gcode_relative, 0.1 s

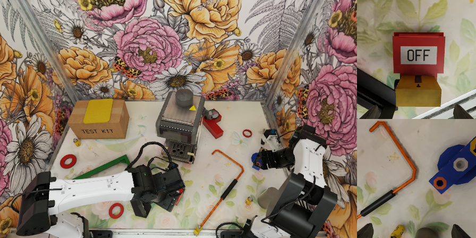R 258 -391 145, 26 29 -92, 19 -95 -24, 81. L 132 11 122, 23 -13 -96, -48 -88 0, 79. Camera -124 -52 883, 64 1 -77, 1 -100 -1

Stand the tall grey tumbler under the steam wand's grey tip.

T1 G91 G1 X-12.4 Y-1.9 Z-6.2 A-1.9 B2.2 C0.4 S81.3
T2 G91 G1 X0.0 Y0.0 Z0.0 A0.0 B0.0 C0.0 S80.1
